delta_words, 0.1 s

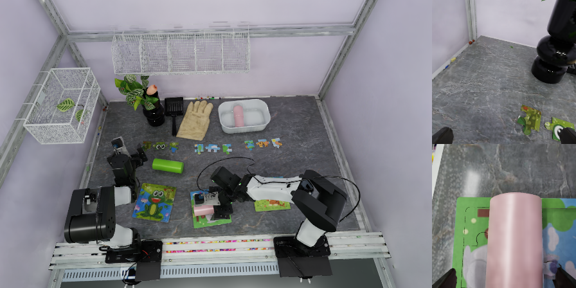R -21 929 288, -54 83 -12, -17 3 98, 78. L -365 856 513, -26 30 92, 95 -10 30, 92. Camera 970, 0 85 53, 100 0 0

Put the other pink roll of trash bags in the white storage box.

R left 7 down 13 away 5 tipaway 1 cw 2 open 1 L right 0
